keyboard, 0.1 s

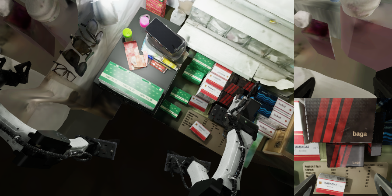R 341 845 80, 13 97 22, 87 0 -50, 93. L -481 653 262, 15 55 82, 99 -2 -17, 94. Camera 951, 0 98 19, 100 0 0

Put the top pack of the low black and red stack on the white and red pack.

R> f1 w1
